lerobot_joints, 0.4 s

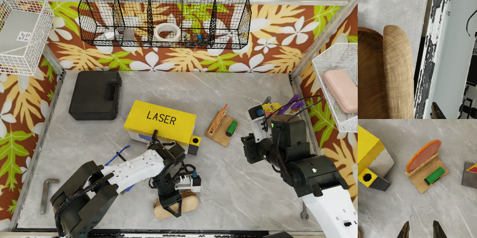R joints 13 68 65 -48 -4 -5, 308 -218 232, 60 22 -77, 34 -94 0, 28. L joints -47 118 73 -62 49 30, 116 -6 57, -68 -38 -63, -62 -17 77, 30. Camera 66 -2 834, 46 -1 -89, 1 -100 1
{"right_j1.pos": 13.1, "right_j2.pos": 67.6, "right_j3.pos": 65.2, "right_j4.pos": -48.3, "right_j5.pos": -3.9, "right_j6.pos": -5.1, "right_grip.pos": 30, "left_j1.pos": -46.9, "left_j2.pos": 117.6, "left_j3.pos": 73.2, "left_j4.pos": -62.4, "left_j5.pos": 48.8, "left_j6.pos": 30.0, "left_grip.pos": 32}

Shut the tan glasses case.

{"right_j1.pos": 13.1, "right_j2.pos": 67.6, "right_j3.pos": 65.2, "right_j4.pos": -48.3, "right_j5.pos": -3.9, "right_j6.pos": -5.1, "right_grip.pos": 30, "left_j1.pos": -48.1, "left_j2.pos": 115.2, "left_j3.pos": 72.8, "left_j4.pos": -61.3, "left_j5.pos": 46.1, "left_j6.pos": 27.4, "left_grip.pos": 39}
